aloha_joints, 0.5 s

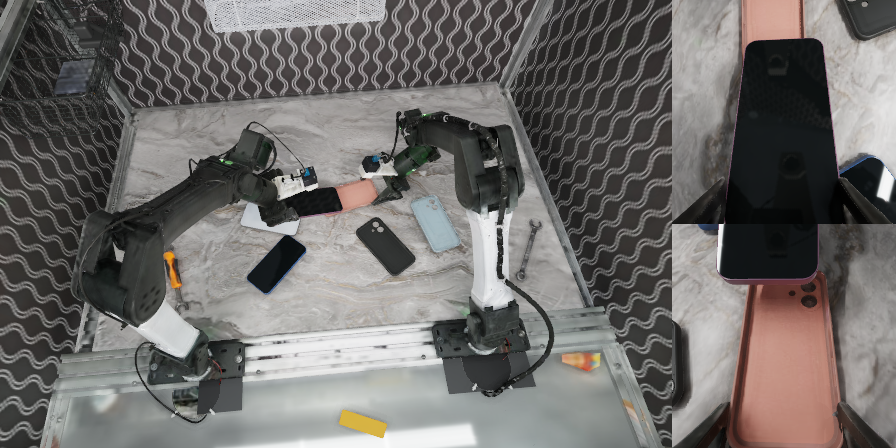R joints 10 132 94 -56 -49 -99, 391 -113 17, -16 73 -66, 97 26 4, 75. L joints -27 96 66 -36 18 49, 323 87 90, 21 -44 -88, -97 -22 -12, 71. Camera -127 4 848, 46 -2 -89, -8 -100 -2
[-0.467, 1.671, 1.148, -0.622, 0.307, 0.852, 0.76, 0.168, 2.310, 1.648, -0.969, -0.849, -1.720, 0.81]

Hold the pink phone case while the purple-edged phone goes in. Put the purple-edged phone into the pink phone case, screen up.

[-0.504, 1.714, 1.153, -0.492, 0.316, 0.806, 0.33, 0.170, 2.316, 1.650, -1.020, -0.845, -1.716, 0.37]
